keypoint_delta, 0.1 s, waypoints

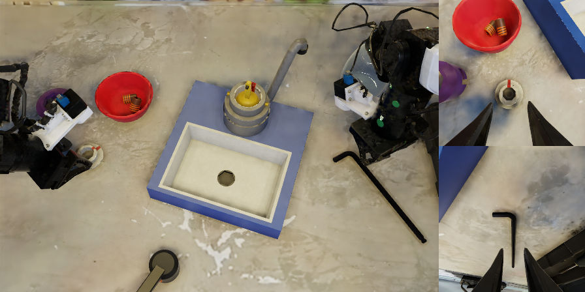R 264 636 329, 4 100 -7, 87 0 50, 31. L -247 656 338, 42 82 38, 70 -2 -71, 53. Camera 696, 0 88 48, 100 0 0

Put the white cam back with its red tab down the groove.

R501499500494500498502501503 L508510507500501502491498507
